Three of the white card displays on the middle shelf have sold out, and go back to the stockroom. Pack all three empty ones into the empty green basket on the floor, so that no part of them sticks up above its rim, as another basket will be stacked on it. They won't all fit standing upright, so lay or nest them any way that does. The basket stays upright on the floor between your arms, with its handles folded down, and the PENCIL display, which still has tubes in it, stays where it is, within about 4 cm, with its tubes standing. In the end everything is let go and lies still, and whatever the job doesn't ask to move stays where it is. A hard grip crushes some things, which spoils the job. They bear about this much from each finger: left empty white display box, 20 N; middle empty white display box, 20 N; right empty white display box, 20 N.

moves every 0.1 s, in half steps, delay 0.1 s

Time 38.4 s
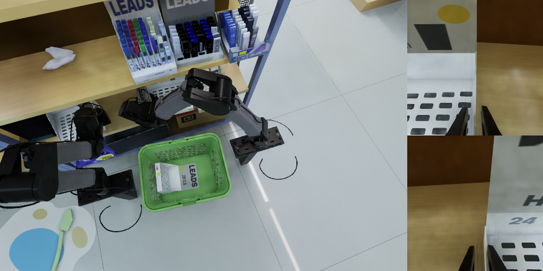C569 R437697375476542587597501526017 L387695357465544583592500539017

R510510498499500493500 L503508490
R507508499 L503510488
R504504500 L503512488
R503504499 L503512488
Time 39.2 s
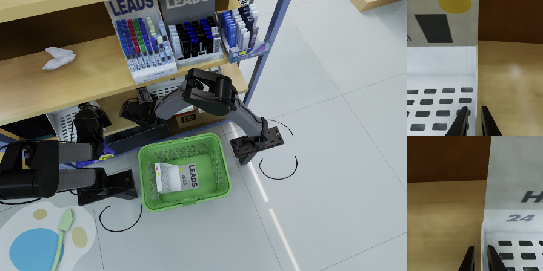C569 R438698375477544587597499526017 L387696356466544583592500538017

hold
hold
R502502501500500500489 L500498500500500500489
R500500500500500500489 L500498500500500500489
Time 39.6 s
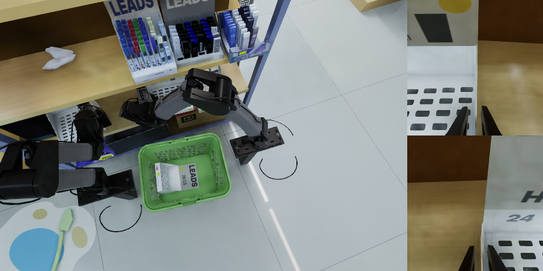C569 R438698375477544587597499526013 L388696356466544583593500538013

R500502500
hold
R502502501 L499504497497500501500
L499512493494500499500
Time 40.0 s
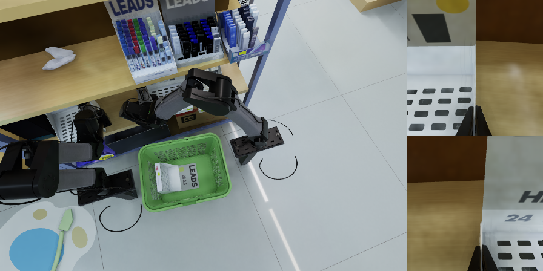C569 R438698375477543587597499526003 L388696356466544583593499538003

R504494495 L501508489493498501500
R505484489 L502504487491498500500
R507476486499498502500 L503498484491498500500
R507466481 L502496483492498498500
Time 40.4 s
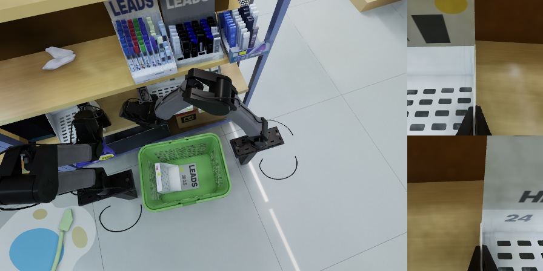C569 R438698375477543587597499526003 L388695355467544583593499537003

R506468483 L502496487494498499500
R507468486 L504496493496498500500
R504468487 L504496495497498501500
R503466486 L503490499500500500500
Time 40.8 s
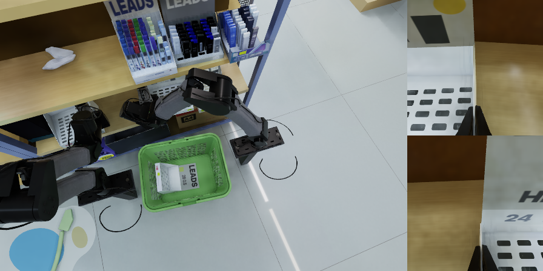C569 R438698375478544587597498525003 L388693353467544583593499537003

R503468486 L502488501
R503468486 L500492500
R497468488500496504500
R493472492501498507500
